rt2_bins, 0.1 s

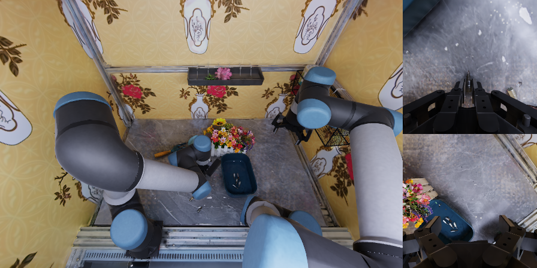R 329 -310 317, -1 -1 -100, -67 -74 1, 85. L 309 46 22, 0 0 -100, -80 61 0, 10. Camera -120 36 880, 64 2 -77, 1 -100 -2

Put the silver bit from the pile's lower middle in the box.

0 128 128 128 128 128 128 0 128 128 133 128 128 128 254
